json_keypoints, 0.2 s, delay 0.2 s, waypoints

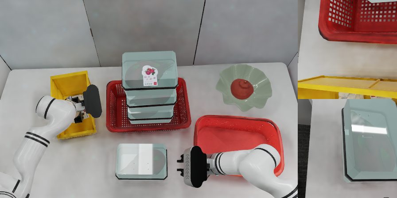R 256 -95 90, 23 45 -86, 97 -5 24, 19. L 472 259 69, 47 5 -88, -87 -17 -47, 20. Camera -3 3 967, 50 0 -87, 0 -100 -1
{"right": {"points": [228.1, -148.7, 194.2, 237.2, -94.4, 85.8, 274.9, -96.1, 95.1]}, "left": {"points": [416.2, 252.8, 174.8, 454.7, 255.3, 59.4, 489.3, 261.9, 78.0]}}

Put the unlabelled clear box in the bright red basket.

{"right": {"points": [228.5, -149.8, 193.6, 237.1, -94.5, 85.8, 274.4, -96.3, 94.7]}, "left": {"points": [396.4, 258.2, 209.0, 434.6, 252.6, 93.6, 469.6, 259.1, 111.8]}}
